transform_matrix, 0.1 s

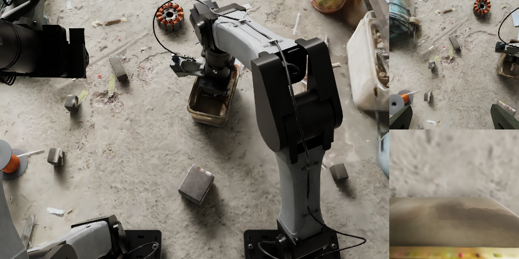R 381 -38 30, -1 -1 -100, 96 -28 0, 36. L 278 233 321, 48 0 -88, -1 -100 0, 92. Camera -2 9 724, 36 1 -93, 0 -100 -1
right matrix: 0.278 0.961 -0.007 0.381 0.961 -0.278 -0.011 -0.038 -0.013 -0.004 -1.000 0.030; gripper: 0.036
left matrix: 0.879 -0.006 0.477 0.278 -0.005 -1.000 -0.004 0.233 0.477 0.001 -0.879 0.321; gripper: 0.092

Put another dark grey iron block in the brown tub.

right matrix: 0.278 0.961 -0.003 0.383 0.961 -0.278 -0.003 -0.037 -0.004 -0.002 -1.000 0.032; gripper: 0.042
